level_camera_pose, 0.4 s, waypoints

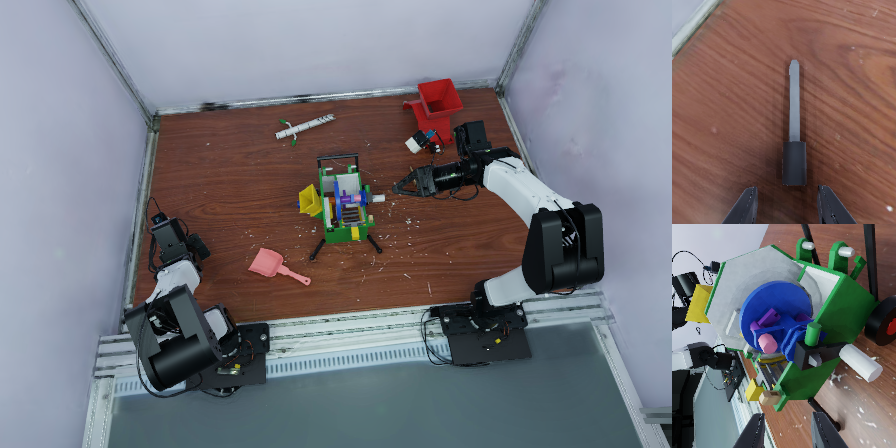R 133 760 485, -89 45 3, 40 77 50, 26. L -410 911 402, -36 77 52, 81 -2 59, 34. Camera 936, -2 89 46, 100 2 0
R533690371411545503540577550026 L398728351464577552581498559034

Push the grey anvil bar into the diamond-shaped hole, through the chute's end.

R533690371411545503540577550025 L396730354465576555582496557034
